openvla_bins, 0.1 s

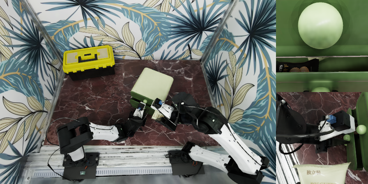R 100 116 702, -60 14 79, 43 -78 46, 36. L 30 109 919, 41 -55 73, 90 39 -22, 23. Camera 962, 1 -51 -86

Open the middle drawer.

128 128 128 128 128 128 96 123 137 123 128 128 128 48
